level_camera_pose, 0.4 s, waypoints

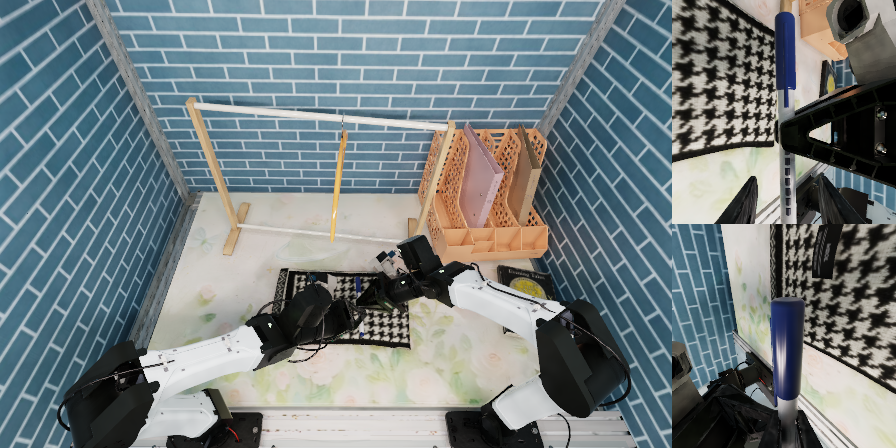R 72 731 375, -81 59 -2, 59 81 1, 9. L 59 728 339, 74 53 41, 58 -81 0, 41. Camera 881, 1 76 65, 100 -1 0
R518683344419559498559581501009 L515682335574553541558419500041

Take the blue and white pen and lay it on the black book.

R541681348427569501569573497000 L505675335574553541559419500042
